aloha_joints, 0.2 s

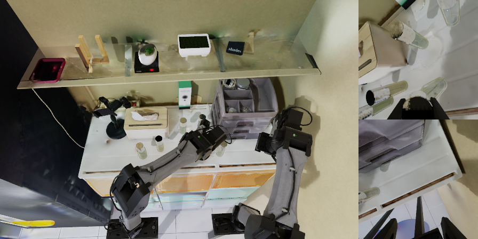R joints -25 70 81 -79 0 0, 231 -322 196, 34 -15 -93, -41 -91 0, 57. L joints -54 101 89 -64 -37 -20, 304 -21 131, 61 21 -77, -33 -81 -49, 32. Camera -86 33 903, 55 -3 -84, -5 -100 0
[-0.947, 1.762, 1.552, -1.118, -0.652, -0.351, 0.34, -0.434, 1.221, 1.416, -1.372, 0.005, -0.003, 0.62]

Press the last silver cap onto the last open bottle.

[-0.937, 1.755, 1.534, -1.095, -0.621, -0.596, 0.00, -0.435, 1.221, 1.416, -1.373, 0.005, -0.003, 0.63]
